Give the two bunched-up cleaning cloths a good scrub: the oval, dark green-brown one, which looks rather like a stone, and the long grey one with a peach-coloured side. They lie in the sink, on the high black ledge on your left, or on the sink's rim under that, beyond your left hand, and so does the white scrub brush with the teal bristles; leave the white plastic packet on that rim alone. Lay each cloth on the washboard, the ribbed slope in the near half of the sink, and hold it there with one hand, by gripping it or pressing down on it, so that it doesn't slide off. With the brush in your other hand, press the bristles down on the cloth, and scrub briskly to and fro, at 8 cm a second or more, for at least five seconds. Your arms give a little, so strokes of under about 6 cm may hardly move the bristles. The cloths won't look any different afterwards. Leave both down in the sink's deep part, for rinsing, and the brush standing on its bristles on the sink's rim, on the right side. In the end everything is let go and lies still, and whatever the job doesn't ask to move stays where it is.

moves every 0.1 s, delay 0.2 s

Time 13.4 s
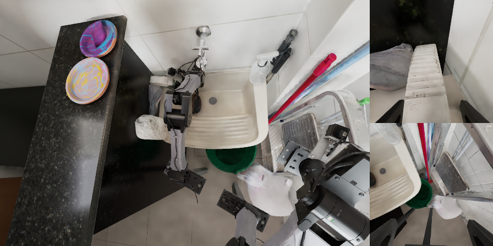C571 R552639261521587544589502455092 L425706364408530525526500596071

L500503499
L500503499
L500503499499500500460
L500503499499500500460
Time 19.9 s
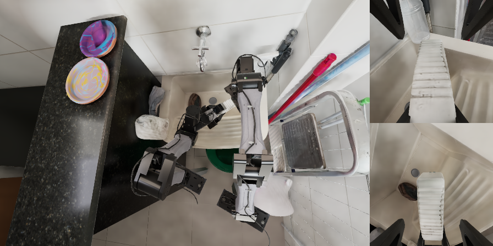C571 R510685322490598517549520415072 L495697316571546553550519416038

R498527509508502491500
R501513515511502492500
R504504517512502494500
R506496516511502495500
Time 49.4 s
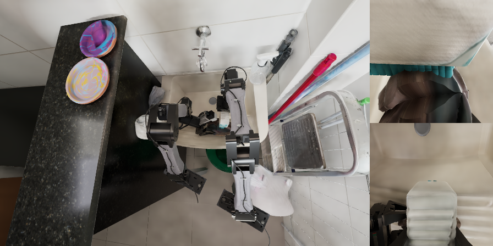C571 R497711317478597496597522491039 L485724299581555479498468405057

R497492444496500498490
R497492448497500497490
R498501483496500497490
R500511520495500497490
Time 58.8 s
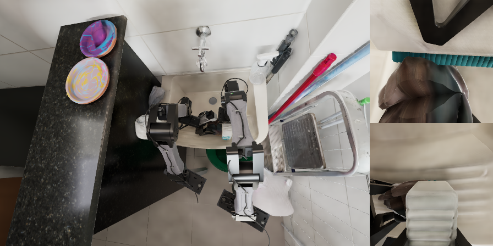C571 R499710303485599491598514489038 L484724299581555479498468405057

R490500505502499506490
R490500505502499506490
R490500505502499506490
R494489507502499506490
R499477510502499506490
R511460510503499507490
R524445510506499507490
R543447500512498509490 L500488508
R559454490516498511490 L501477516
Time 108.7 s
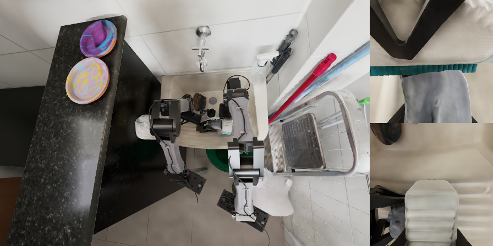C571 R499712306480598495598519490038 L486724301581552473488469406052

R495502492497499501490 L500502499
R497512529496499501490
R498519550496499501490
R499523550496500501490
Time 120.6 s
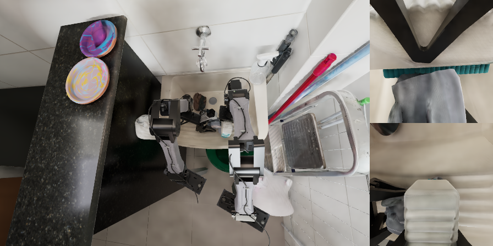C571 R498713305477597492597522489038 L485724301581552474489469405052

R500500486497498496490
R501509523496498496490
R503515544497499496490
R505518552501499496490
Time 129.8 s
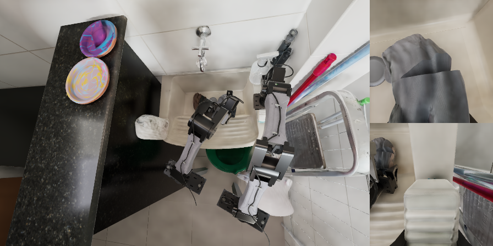C571 R541707321501599514600500496038 L503758338511586550598500478052

hold
R500500501500500500540 L501499500500500500536
R500500501501500500540 L501499500500500500536
R500500501501500500535 L500499500500500500530
hold
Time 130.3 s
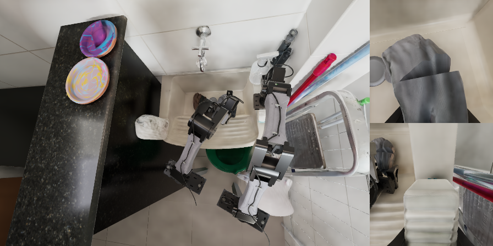C571 R541707321501599514600500496074 L503758338511586550598500478085

hold
hold
hold
hold
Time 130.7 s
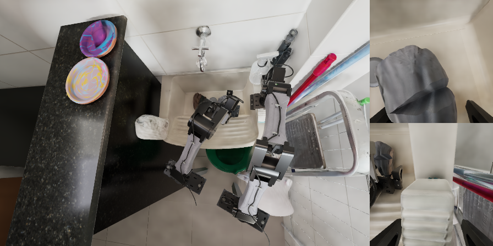C571 R541707321501599514600500496076 L503758338511586550598500478086

hold
R500492498 L499490496
R500482498 L499479494
R500461492 L496459489
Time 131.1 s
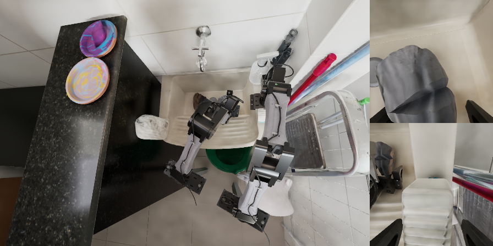C571 R541707321501599515600500496076 L503757339511586550598500478086

R500441488 L493446483
R500435481 L487442477497499502500
R500438475 L483445473496499503500
R500456471497500501500 L473453469494499504500
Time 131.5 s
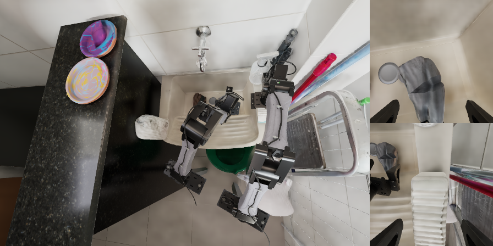C571 R541697320501599516600500496076 L503741339513583554598498478086

R501471474495500501500 L465460466493500505500
R501484480495500501500 L463470467492500506500
R501489485496499501500 L466478471492500505500
R502491490 L471489477492501505500
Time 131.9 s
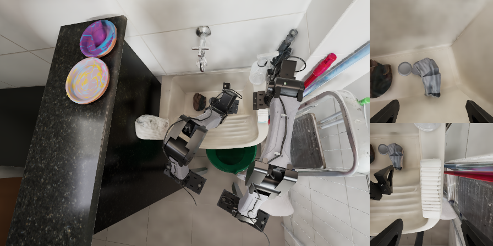C571 R540682313501598517600500495076 L499719333514582556598497479086

R503493494 L475498478492501505500
R503494497 L481505481492502505500
R503496498 L485507483493502505500
R503496498 L488510487494502504500
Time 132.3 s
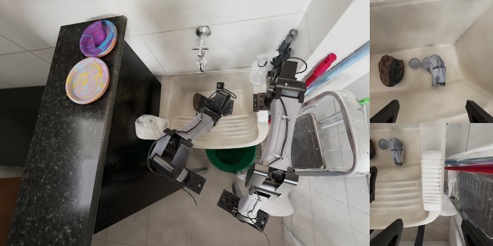C571 R540681311501599515600500495076 L492709329513582555598498480086

R503496499 L490511489494502503500
R503496499 L491512491495502503500
R502497500 L492511492495501503500
L493511492496501502500
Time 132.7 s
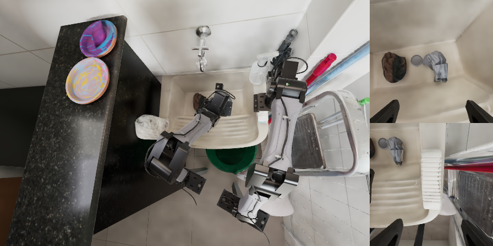C571 R540680311501599515600500496076 L491709328512583554598499480086

L494511492496501502500
R500502500 L494509493496501502500
R500502501 L497506496497501501500
R500502501 L499503498
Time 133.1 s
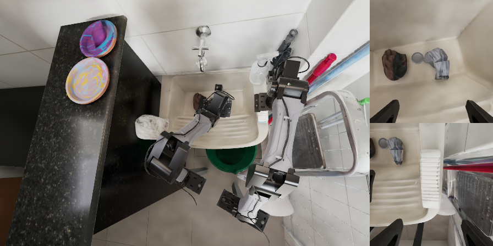C571 R540679310501599515600500496076 L490711326511585551598500479086

R500502501 L500502499
R500502500
R500502501
R500503500
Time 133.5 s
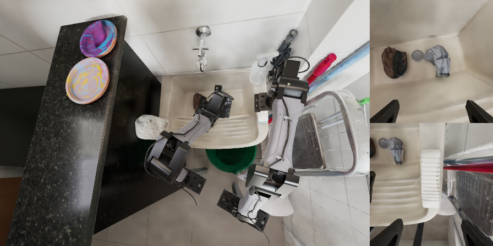C571 R540679310501599515600500496076 L489711325511586550598500478086

R500502500
R500502500
R500502500
R500502501
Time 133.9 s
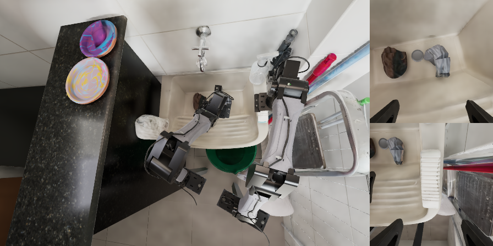C571 R540679310501599515600500496076 L489711325511586550598500478086

R500502500
R500502500
R500502500
R500502500
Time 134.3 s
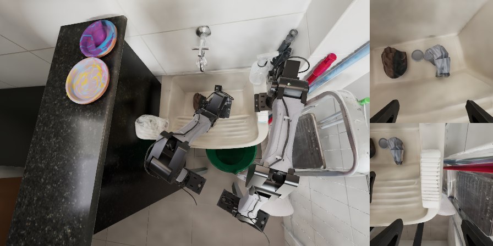C571 R540679310501599515600500496076 L489711325511586550598500478086

R500502500
R500502500
R500502500
R500502500
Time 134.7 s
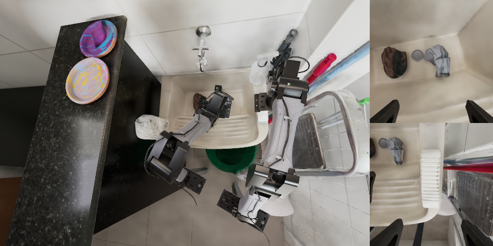C571 R540679310501599515600500496076 L489711325511586550598500478086

R500502500
R500502500
R500502500
R500502500
R500502500
done
